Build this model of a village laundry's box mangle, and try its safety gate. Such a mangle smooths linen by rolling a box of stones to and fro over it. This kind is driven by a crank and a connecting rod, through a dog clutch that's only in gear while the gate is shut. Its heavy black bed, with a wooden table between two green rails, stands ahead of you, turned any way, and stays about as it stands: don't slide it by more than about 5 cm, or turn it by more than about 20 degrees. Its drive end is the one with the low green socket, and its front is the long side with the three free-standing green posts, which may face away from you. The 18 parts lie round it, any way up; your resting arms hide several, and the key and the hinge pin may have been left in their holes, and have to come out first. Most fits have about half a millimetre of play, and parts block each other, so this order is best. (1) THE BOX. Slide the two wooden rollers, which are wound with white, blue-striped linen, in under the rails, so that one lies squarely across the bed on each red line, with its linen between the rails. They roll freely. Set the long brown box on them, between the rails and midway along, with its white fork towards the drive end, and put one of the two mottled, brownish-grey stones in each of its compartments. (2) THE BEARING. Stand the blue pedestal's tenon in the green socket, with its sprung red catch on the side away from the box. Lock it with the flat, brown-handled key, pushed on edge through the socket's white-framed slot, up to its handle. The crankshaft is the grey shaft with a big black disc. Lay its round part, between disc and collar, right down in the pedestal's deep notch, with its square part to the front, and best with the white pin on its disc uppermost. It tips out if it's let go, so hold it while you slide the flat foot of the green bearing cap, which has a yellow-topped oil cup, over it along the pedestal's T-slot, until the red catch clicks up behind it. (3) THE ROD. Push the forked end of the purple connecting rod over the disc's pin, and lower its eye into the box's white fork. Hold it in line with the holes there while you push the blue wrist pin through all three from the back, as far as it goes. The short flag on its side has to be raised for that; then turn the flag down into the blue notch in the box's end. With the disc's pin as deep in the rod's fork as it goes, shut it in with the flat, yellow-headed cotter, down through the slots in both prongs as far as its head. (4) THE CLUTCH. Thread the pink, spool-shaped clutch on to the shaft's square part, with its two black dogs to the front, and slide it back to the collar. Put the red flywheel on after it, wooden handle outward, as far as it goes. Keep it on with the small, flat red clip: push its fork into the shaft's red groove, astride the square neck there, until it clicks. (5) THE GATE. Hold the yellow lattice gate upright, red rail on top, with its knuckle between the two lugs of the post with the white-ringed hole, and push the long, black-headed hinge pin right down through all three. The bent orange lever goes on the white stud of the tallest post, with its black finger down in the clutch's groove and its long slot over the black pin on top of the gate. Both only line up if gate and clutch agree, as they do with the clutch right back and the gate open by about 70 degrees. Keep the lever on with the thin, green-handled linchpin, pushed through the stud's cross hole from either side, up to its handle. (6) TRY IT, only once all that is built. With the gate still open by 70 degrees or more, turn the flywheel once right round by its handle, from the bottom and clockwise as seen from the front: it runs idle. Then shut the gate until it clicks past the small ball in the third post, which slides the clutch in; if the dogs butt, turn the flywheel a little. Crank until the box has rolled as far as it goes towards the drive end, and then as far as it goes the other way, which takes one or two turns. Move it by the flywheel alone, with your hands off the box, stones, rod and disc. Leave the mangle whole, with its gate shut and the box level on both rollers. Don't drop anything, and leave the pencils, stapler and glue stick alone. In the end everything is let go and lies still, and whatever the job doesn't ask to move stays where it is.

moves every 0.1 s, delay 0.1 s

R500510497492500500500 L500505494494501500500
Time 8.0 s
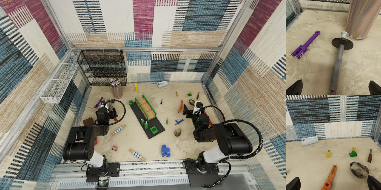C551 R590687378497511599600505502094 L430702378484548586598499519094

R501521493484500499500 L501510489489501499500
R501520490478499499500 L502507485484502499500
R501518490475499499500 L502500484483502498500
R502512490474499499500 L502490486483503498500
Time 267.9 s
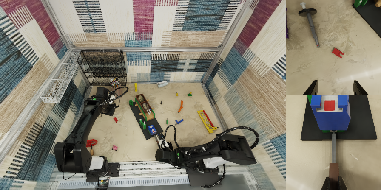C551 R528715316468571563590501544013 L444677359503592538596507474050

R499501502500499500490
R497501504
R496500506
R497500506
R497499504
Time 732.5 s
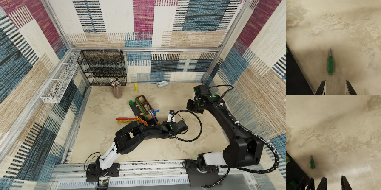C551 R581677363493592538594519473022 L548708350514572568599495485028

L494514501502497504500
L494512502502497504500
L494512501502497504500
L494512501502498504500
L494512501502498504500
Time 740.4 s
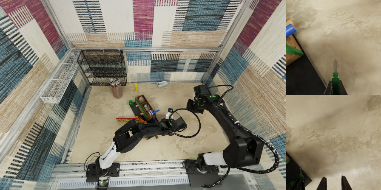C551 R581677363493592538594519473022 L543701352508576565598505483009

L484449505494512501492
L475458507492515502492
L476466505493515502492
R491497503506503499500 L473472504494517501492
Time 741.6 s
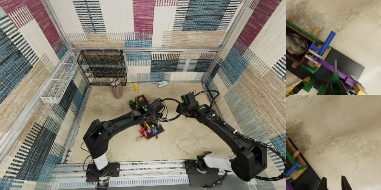C551 R561678361491579561592530475022 L517685353528586542584499446009

R464488501521507512500 L480487494504521492492
R466488501520507513500 L483487492504521492492
R465488499519507515500 L484488492505521491492
R465488497518507517500 L485489491507522490492
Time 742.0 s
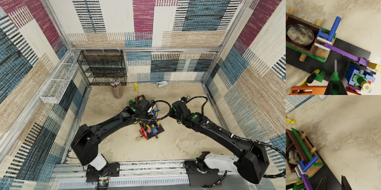C551 R549679359485570570589540479022 L508685351536585538576497435009

R468488496517506517500 L487491490507520490492
R468488493516506519500 L489491489509521490492
R468488490516506520500 L490491489511521489492
R472488491514506519500 L492492490511519489492
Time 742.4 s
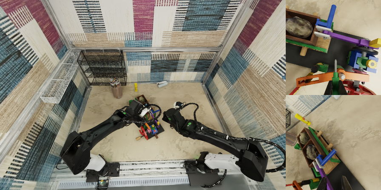C551 R536680354476557579581556485022 L499687346547582533564494423009

R473489487512505520500 L492496490512518489492
R473490484511505522500 L494499491512517489492
R478492485509505519500 L496499493511515490492
R477493482508504521500 L497503494509512492492
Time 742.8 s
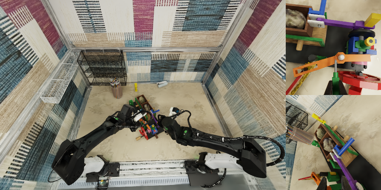C551 R526681347466546582571570491022 L492692341555578530554495416009

R477491481508505524500 L499505495507509493492
R483492484507504520500 L500503496506507494492
R481493481506503522500 L503496500506505495492
R479490480505503525500 L506487505507504494492
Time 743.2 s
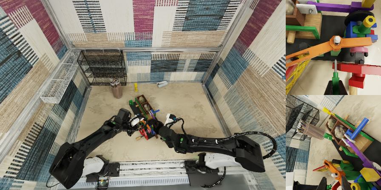C551 R518681341459535584558581494022 L490698338557577528550495413009

R484492484504503521500 L507485506506503494492
R480493481503502523500 L506486504505503495492
R479492481502503526500 L505488503504503495492
R485494485501503522500 L505488503504503495492
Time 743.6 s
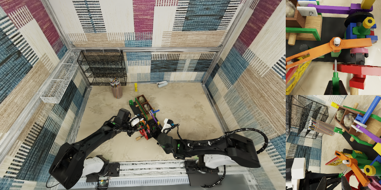C551 R510682334452525584542591497022 L491697339558576529549496413009

R483497481500501523500 L504489503504503496492
R482496481499502526500 L503493503503502497492
R486497485500502521500 L502496502
R487501482499501520500 L501498501
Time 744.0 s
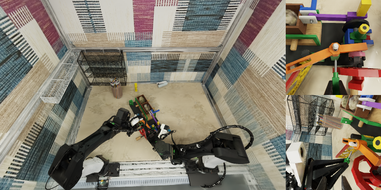C551 R502685327446518582526597496022 L492694339562573530547497412009

R492498484498501519500
R491502482498501518500
R495501487498500513500
R499502491499501509500
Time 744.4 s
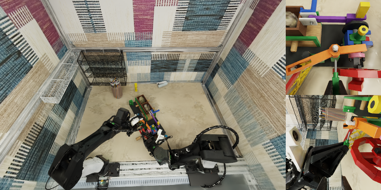C551 R498687322442512581512599495022 L492694339562572530547497412009

R501502494499501506500
R501506492500500503500
R501509492
R502508493
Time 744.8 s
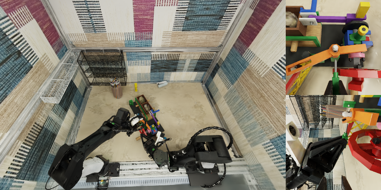C551 R497688320441510580508599494022 L492694339562572530547497412009

R502508494
R502507494500500501500
R502507494
R503505495
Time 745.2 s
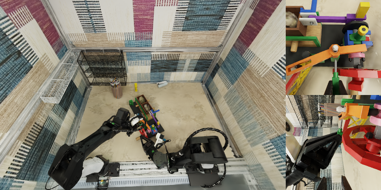C551 R496690318441510580508600494022 L492694339562572530547497412009

R503504497
R504503498
R504502499
R504502499
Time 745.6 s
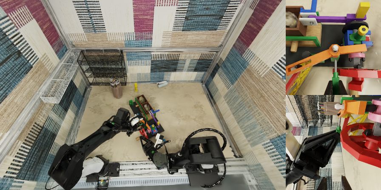C551 R496690318440509580507600494022 L492694339562572530547497412009

R505503499
R504503499
R503502499
hold
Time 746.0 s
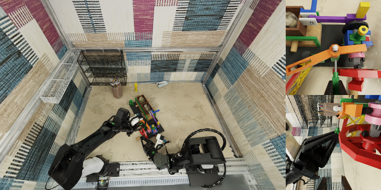C551 R497691317441509580507600494022 L492694339562572530547497412009

hold
hold
L502500501
L504500502
L506500502
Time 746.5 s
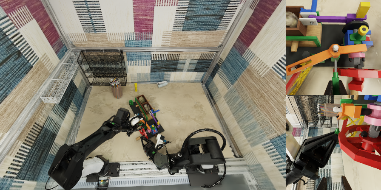C551 R497691317441509580507600494022 L492694340562572531547498412009

L506500503
L507499502
L506499503
L505499503
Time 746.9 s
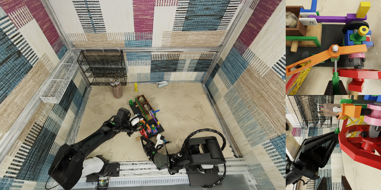C551 R497691317441509580507600494022 L492694339561573531547498412009

L504500503
L504500503
L504500503
L504500502
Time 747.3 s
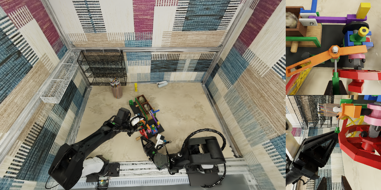C551 R497691317441509580507600494022 L493694340561573531547497412009

L503499502
hold
hold
hold
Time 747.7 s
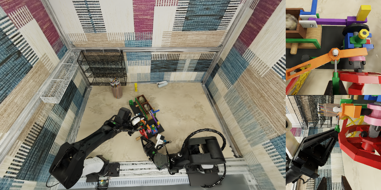C551 R497691317441509580507600494022 L494694340562572531547497412009

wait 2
L502500501
L504500503
L505500503
L505500503
L503500501
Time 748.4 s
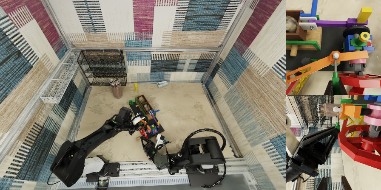C551 R497691317441509580507600494022 L495694341562573531547497412009

hold
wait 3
L503500501
L505500502
L505501502
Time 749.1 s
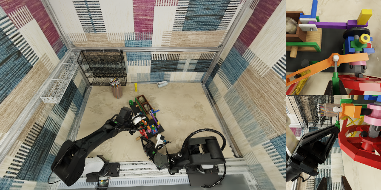C551 R497691317441509580507600494022 L496694341562572531547498412009

L502501501
hold
hold
hold
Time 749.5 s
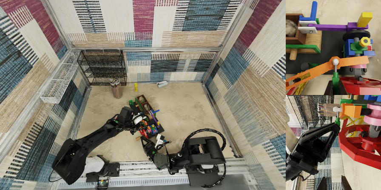C551 R497691317441509580507600494022 L497694342562572531547498412009

L502500502
L505500503
L505500503
L505501503
L505501503
L504501502
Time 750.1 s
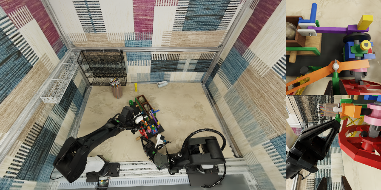C551 R497691317441509580507600494022 L498694343562572531547498412009

L502501501
hold
hold
L501501501500500500514
L501501501500500500514
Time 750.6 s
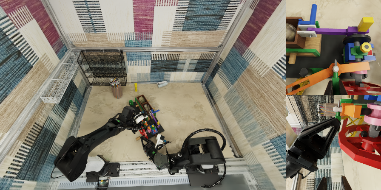C551 R497691317441509580507600494022 L499694343562572531547497412010

L501501501500500500512
hold
hold
hold
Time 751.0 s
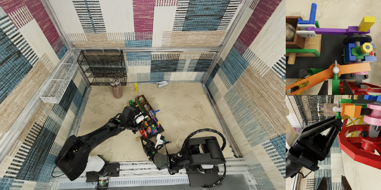C551 R497691317441509580507600494022 L499695343562573531547497412022

L494496496499501500500
L490494492498501501500
L488493489497501501500
L489493489
L488488492499501500500
L487484493501501499500
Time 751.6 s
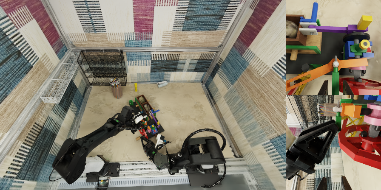C551 R497691317441509580507600494022 L497693342561573531548497412022

L490486494
L494491494
L497498494
L497501494498502501500
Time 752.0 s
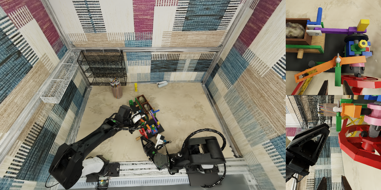C551 R497691317441509580507600494022 L495689342561572533549498413022

L497501495
L498500495
L498500496
L499499497
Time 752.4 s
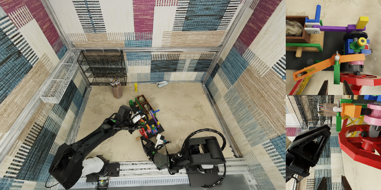C551 R497691317441509580507600494022 L494689341561573531548497412022

L499498498
L500498499
hold
hold
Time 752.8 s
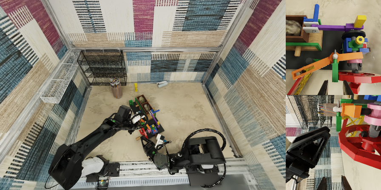C551 R497691317441509580507600494022 L494689340561573531547497412022

hold
hold
R495504501502498492512 L491500498498503504506
R491509501505497484512 L481500495495505509506
R487512502507496478507 L473501498493507514500
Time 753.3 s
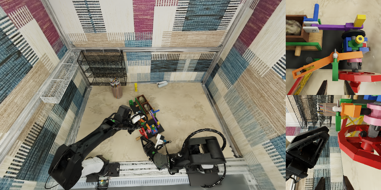C551 R497692317440511579513599496033 L492688341560574530547498412027

R483512503509496475500 L470506499490510518500
R482513504509495474500 L468515503487512520500
R482514505510495473500 L466520506484513522500
R482516505510494473500 L465521507483514520500
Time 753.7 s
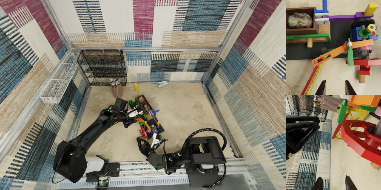C551 R492694317439517577531595504033 L485685346551583523542500409027

R482517505510494472500 L464520506482515519500
R483520505509494471500 L461521504480516518500
R484520505509494471500 L460521501479517516500
R486520505509493471500 L460522498477518514500
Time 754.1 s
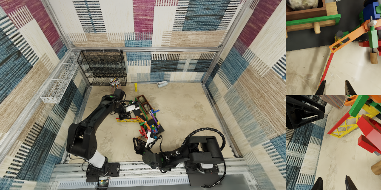C551 R486695317439525575554583516033 L474688356538592505530493405027

R487521505509493471500 L459522495476518511500
R488521506509492471500 L462524492476516508500
R488520506509492471500 L464525491477514506500
R489519506508492471500 L471524489479511504500
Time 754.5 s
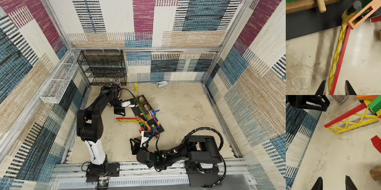C551 R482698318440533573569567526033 L464692361532594489520482404027

R490518506508492472500 L478522490482508503500
R491517506507491472500 L487516486486506503500
R493518507507491472500 L493511484489504503500
R494518507507490472500 L496507483490503502500
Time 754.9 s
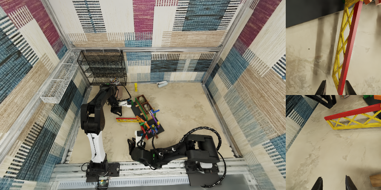C551 R479700319443543570581544539033 L458697363529593478514473405027

R494517506507490472500 L496506484491502502500
R495517506507490472500 L497506485491501502500
R496516506506490472500 L497506485491501502500
R498515506506489473500 L497507487492501502500
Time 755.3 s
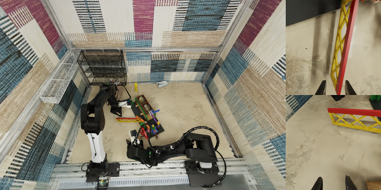C551 R476702320447552567584520550033 L457697362529593475513471405027

R499515507505489473500 L498506490494501502500
R500515506505489473500 L499504494496500501500
R499515506504488473500 L500501496
R501516506504488473500 L500501498
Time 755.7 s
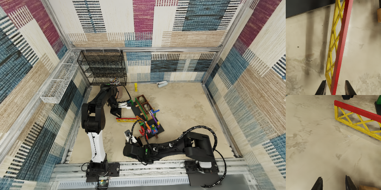C551 R475703321453560564580498560033 L457698359527592471513466407027

R502516506504488474500
R504517506503488474500
R504517505503487474500
R505516505502487474500
